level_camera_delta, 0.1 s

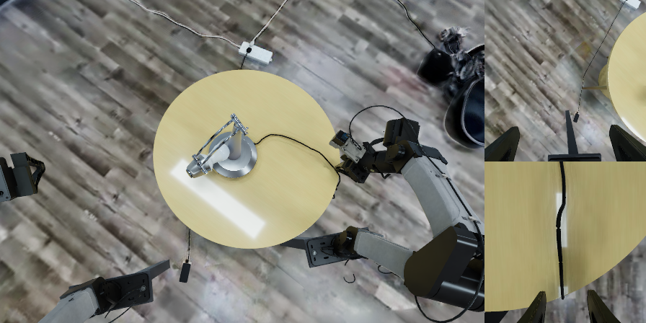R 363 712 212, -31 92 23, 61 0 79, 42. L -374 472 111, -7 89 46, 98 -1 17, 92. Camera 775, 8 96 28, 100 -8 0

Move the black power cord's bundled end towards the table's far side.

R498502493500500501501 L500500500500500500501
